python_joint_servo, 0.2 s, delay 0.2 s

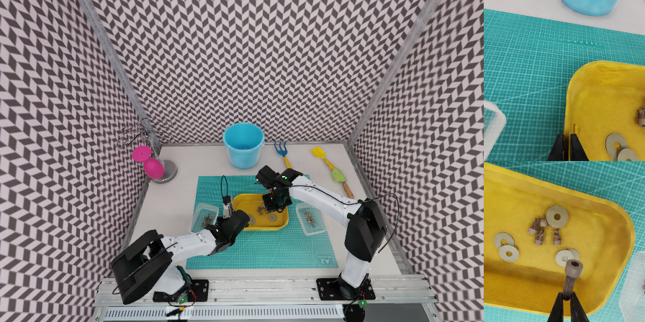R joints 43 106 89 -67 4 27, 282 -59 109, 12 2 -99, 28 -96 1, 8. L joints -51 81 31 2 -36 -44, 279 117 63, 78 -5 -62, 5 -99 15, 7. Camera -87 66 882, 63 1 -78, -1 -100 -2
right.servo_j([0.746, 1.851, 1.560, -1.161, 0.076, 0.467])
right.gripper.move(0.008)
left.servo_j([-0.889, 1.415, 0.536, 0.039, -0.629, -0.765])
left.gripper.move(0.007)

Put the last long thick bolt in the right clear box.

right.servo_j([0.687, 1.748, 1.486, -1.186, 0.071, 0.437])
right.gripper.move(0.003)
left.gripper.move(0.002)
